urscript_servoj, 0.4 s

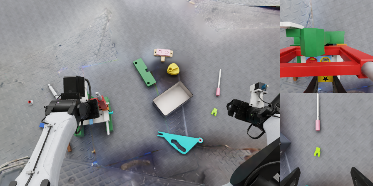R joints -61 112 70 -27 -20 -24, 257 -508 135, 46 -12 -88, -52 -84 -15, 88. L joints -14 112 80 -43 0 -7, 414 64 164, 27 -6 -96, -13 -99 3, 25. Camera 165 -64 875, 34 -10 -93, -29 -96 0
servoj([-1.0646, 1.9626, 1.2235, -0.4748, -0.3431, -0.4102]) # right
rq_move(17) # right
servoj([-0.2463, 1.9516, 1.4047, -0.7446, -0.0012, -0.1164]) # left
rq_move(187) # left

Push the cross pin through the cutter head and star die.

servoj([-1.1752, 2.1086, 1.3245, -0.4608, -0.3922, -0.5371]) # right
rq_move(16) # right
rq_move(255) # left
